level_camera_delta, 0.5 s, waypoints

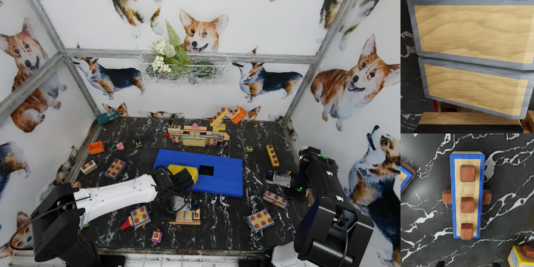R 374 705 287, 1 100 0, 46 -1 89, 34. L -104 737 232, 1 100 0, -2 0 -100, 64. Camera 803, 2 76 65, 100 -2 0

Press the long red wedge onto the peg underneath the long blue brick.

R501521499499500500499 L504505499500500500459
